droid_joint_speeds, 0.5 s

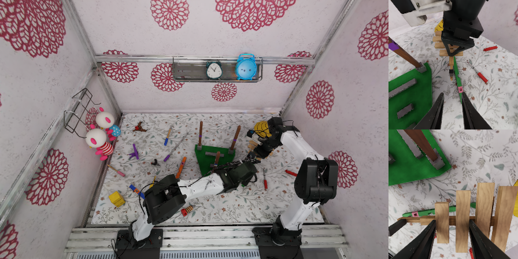R joints -2 107 83 -58 -13 -48, 382 -282 101, 17 21 -96, 74 -67 -1, 57. L joints -66 117 86 -10 -18 -17, 271 -183 132, 58 -53 -62, -68 -73 0, 33. Camera -93 83 909, 62 -3 -79, -2 -100 2

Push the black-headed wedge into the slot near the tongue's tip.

[0.00, 0.00, -0.01, 0.00, -0.01, 0.00, 0.82, 0.03, 0.14, 0.11, 0.09, 0.03, 0.04, 0.65]
